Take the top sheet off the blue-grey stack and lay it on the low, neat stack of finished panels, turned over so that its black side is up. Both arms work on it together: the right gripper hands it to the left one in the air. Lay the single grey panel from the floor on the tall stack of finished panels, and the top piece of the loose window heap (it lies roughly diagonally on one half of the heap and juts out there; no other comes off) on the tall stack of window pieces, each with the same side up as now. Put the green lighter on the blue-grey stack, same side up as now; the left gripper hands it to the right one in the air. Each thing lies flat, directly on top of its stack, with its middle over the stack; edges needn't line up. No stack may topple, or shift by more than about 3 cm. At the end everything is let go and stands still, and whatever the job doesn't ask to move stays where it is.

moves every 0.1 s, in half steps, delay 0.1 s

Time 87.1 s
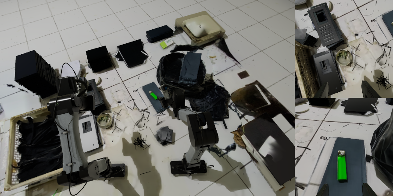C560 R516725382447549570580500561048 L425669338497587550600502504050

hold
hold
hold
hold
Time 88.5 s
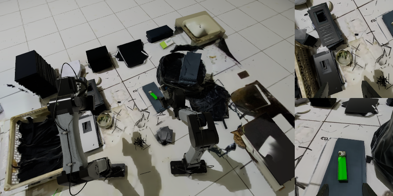C560 R516725382447548569579499561048 L425669338497586550600502504050

done
